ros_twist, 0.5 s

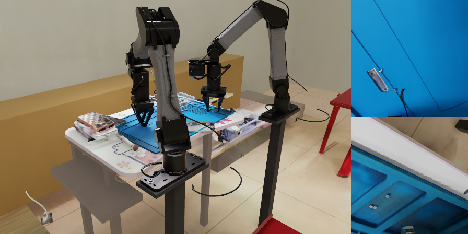R 211 -134 16, -3 -2 -100, -85 -53 4, 41. L 307 169 22, -2 1 -100, -91 42 2, 39. Camera -497 808 473, 65 -65 -39, -71 -70 0

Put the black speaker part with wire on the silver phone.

right_twist: {linear: {x: 0.000, y: 0.000, z: 0.000}, angular: {x: 0.00, y: 0.00, z: -0.01}}
right_gripper: {position: 0.040}
left_twist: {linear: {x: 0.000, y: -0.002, z: -0.001}, angular: {x: 0.00, y: 0.00, z: 0.00}}
left_gripper: {position: 0.038}
